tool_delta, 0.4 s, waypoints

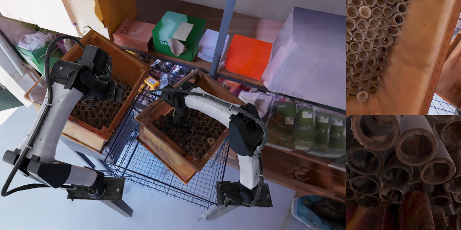R 19 771 383, -17 94 -29, 98 17 -4, 65. L -231 587 459, 3 90 44, 100 -1 -5, 92. Camera 1715, 1 84 54, 100 -1 0

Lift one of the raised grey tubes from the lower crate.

R499510514497497501501
